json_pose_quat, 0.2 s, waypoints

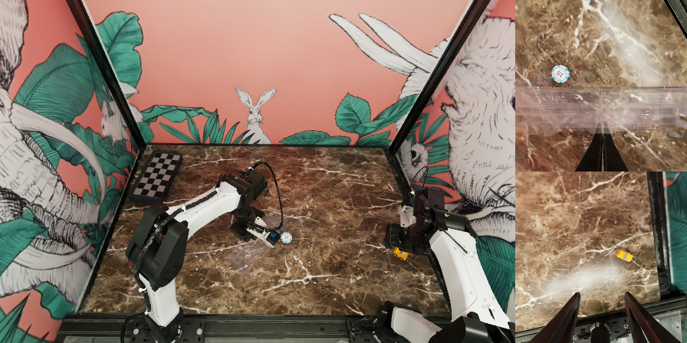R 209 -359 141, 26 -7 -96, -25 -97 1, 60. L 250 67 95, -12 -24 -96, -79 61 -5, 2. Camera -124 67 878, 64 -1 -77, 0 -100 2
{"right": {"position": [0.209, -0.359, 0.141], "rotation": [0.021, 0.983, -0.123, 0.133], "gripper": 0.060}, "left": {"position": [0.250, 0.067, 0.095], "rotation": [0.108, 0.435, -0.890, 0.083], "gripper": 0.002}}

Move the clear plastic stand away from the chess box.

{"right": {"position": [0.209, -0.360, 0.141], "rotation": [0.019, 0.983, -0.126, 0.134]}, "left": {"position": [0.183, 0.055, 0.089], "rotation": [0.142, 0.256, -0.956, 0.035], "gripper": 0.000}}
